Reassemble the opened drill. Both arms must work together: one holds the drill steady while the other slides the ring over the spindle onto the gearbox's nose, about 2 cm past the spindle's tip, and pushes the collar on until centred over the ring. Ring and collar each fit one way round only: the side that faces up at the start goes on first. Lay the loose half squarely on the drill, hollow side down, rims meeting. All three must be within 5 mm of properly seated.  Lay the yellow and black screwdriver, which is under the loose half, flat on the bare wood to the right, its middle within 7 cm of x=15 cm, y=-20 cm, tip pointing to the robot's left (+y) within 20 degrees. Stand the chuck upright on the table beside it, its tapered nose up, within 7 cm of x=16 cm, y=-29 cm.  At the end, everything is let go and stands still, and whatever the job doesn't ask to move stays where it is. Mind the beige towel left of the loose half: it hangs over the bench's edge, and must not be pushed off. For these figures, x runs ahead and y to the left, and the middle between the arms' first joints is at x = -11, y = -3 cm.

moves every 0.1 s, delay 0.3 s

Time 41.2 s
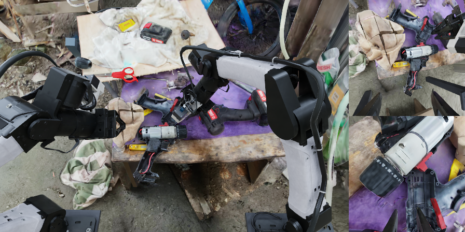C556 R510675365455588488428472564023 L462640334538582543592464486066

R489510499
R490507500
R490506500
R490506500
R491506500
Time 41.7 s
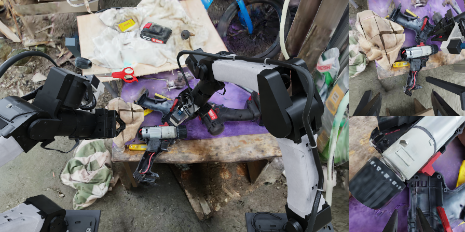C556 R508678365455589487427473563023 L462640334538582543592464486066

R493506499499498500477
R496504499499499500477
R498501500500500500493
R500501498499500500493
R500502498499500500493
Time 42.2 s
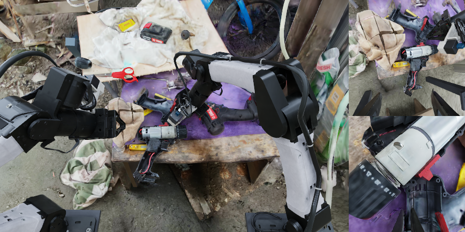C556 R506679365455588487427472562007 L462640334538582543592464486066

R499499503503500500493
R498497507506500500493
R499492511508500500493
R501487512509500499493
R503475512509501500493
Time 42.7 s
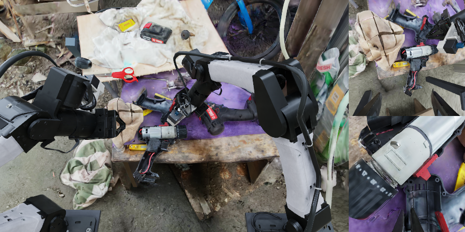C556 R505679366455589488426471561007 L462640334538582543592464486066

R503463514510501501493
R503448516505508504494
R501433517500514508494
R497427517492523512494
R496428516486529514494
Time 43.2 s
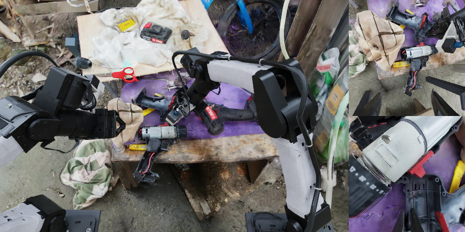C556 R505677367457590490426471561007 L462640334538582543592464486066

R497432513479532515494
R496436509476532516494
R494440506473532516493
R495445503470531515494
R495447500467529514494
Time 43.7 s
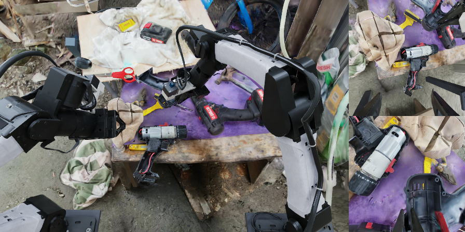C556 R504657371445583489452479585007 L462640334538582543592464486066

R494450500465528514494
R494455499464527513494 L507503511508505498500
R495456497462526512494 L513507521516510497500
R496455494461525511494 L517516524523516498500
R496454494461523511494 L518527518525520500500
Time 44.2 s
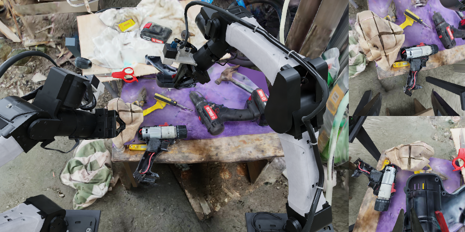C556 R502639371429568483486511598007 L463638336540579546592463485066

R496454492460522510494 L519524513529521501500
R497452490459521510494 L519522508530521503500
R498450487458519510494 L519519502531520505505
R499448484458518509494 L519518499531518506505
R501445479458516508494 L518519494531516507500
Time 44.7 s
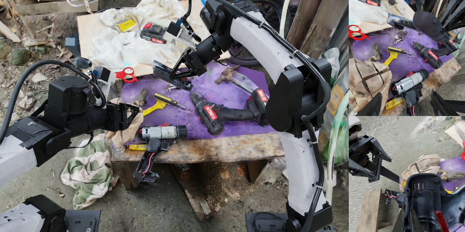C556 R498629368418551476510556582007 L473638350558547567582469452066

R502441475458514508494 L518518490531515508500
R502442472456512507494 L518514484531513509500
R502446469454510506494 L518511481532511509500
R503453469456508504494 L516510480528509509500
R503458467458505502494 L513512480523506510500
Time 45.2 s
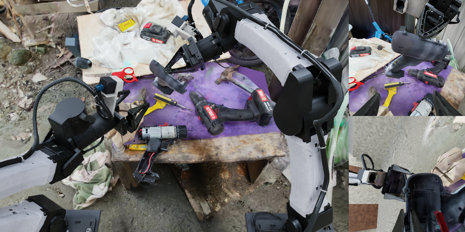C556 R496617364409531474518589543007 L480633353569505572572501431070

R504467472468502500494 L509514483513505509500
R505475479477500499494 L505516486505503507500
R506482486488500501494 L503515488500503506500
R506485489495500502494 L502514489499503504500
R506484488497499502494 L502514489499503504500
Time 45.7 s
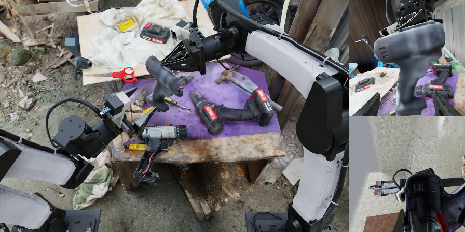C556 R494608358405517473517599503007 L484630350573485566568526431070

R506482488 L502512489499503503500
R505483490502499503494 L502511491498502502500
R504489494502499503494 L501506495
R502497499 L500503498
R501503502
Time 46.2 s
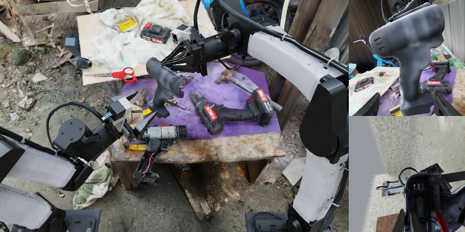C556 R495605355405515472516599497007 L484633348575488565565528430070

R500505503
R500505503
R500504503
R500503503
R500503503
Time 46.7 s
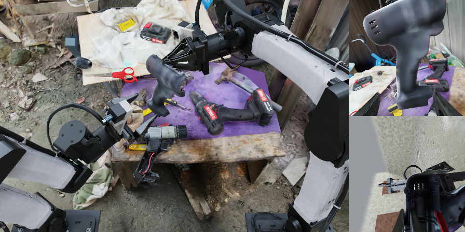C556 R496603354405513471514599498007 L484634347575488565565528429070

R499503502
R499503502
R499503502
R499503502
R499503502
R499503502 L509497507502501501500
R500502502 L517494514503502501500
R500501501 L522489519505502501500
L523482521508502499500
L519484518507501499500
L516486515506501500500
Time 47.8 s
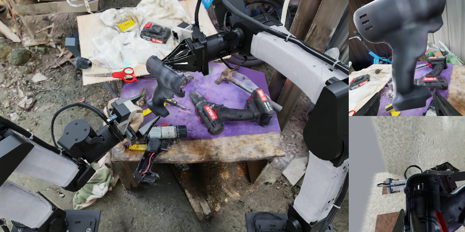C556 R495604355405513471515599498007 L488635350577490564563528428070

L511486511505501499500
L507488508504500499500
L505491506503500500500
L504490505504500499500
L504490506504500499500
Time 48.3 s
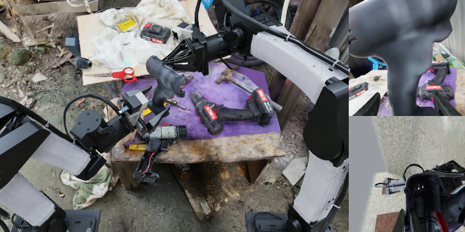C556 R495604355405513471515599498007 L493634354578488562562531428070

L503490506503500499500
L502490504503500499460
L501494502502500500460
L500496501501500500460
L502496499501501500460
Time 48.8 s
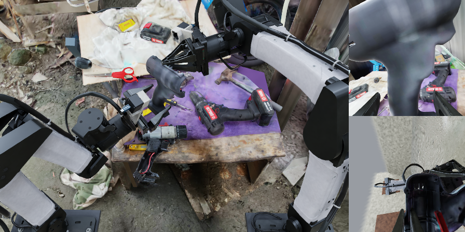C556 R495604355405513471515599498007 L494632355578486561562532429049

L502496499501501500460
L501496499502501500460
R500499500500500500520 L501496498
R500499500500500500520 L501497498
R500499500500500500514 L500497499
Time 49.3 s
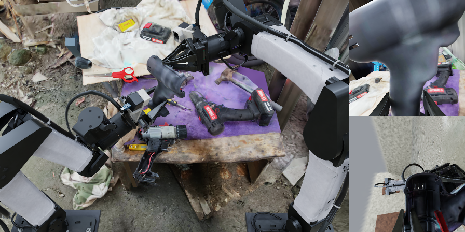C556 R496604355405513471515599498007 L494632355577487562563532429043

L499497501
L498497501
L498497501
R513498505501502499500 L498498501
R526496510501504499500 L498498501
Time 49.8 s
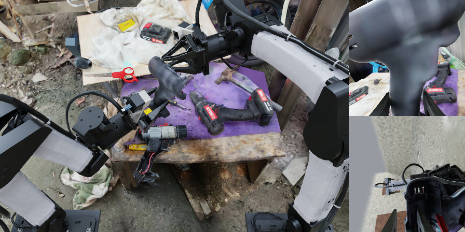C556 R496604355405513471514599498025 L494632355579487560561534428043

R529508523511504497500 L498499501
R528522533520503496500
R516544539532498492505 L501507499490498501490
R507558540539496488505 L503515497481497502490
R502564538542493485505 L505521494474494503490
R503565536540493482500 L504523494470491503490
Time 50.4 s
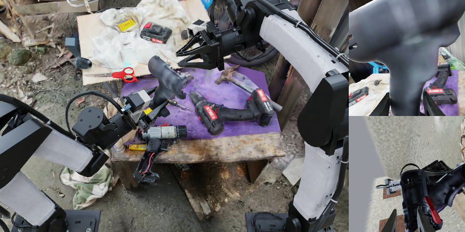C556 R506607361406522476523597498027 L494633354579489561561533427043

R502566535539492480505 L502524492469488504490
R501568533537491478500 L499520492469486504490
R499569529535490476505 L497519490470484505490
R496568525534489475500 L495519489471482506490
R494567520533488474500 L492518486472480508490
